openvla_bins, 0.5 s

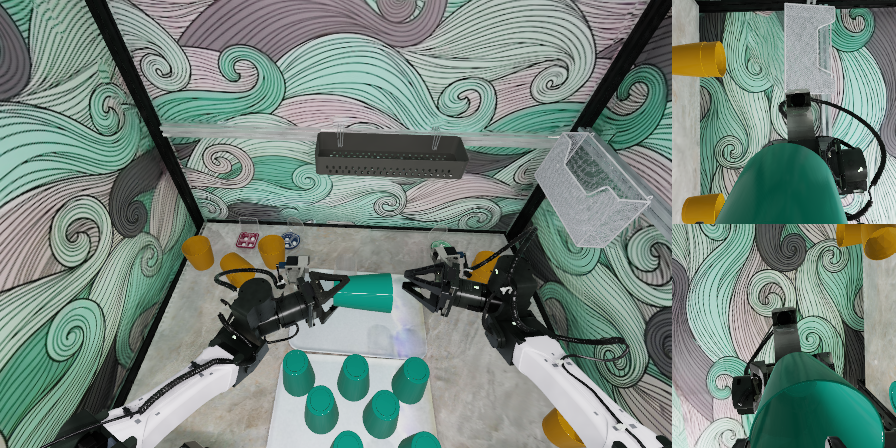R 150 117 650, -95 -19 25, 3 73 68, 35. L 14 134 657, 90 -29 31, 4 -67 -74, 64. Camera 852, 1 -69 -72

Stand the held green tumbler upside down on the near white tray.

174 129 148 143 181 106 99 109 157 102 146 98 181 64
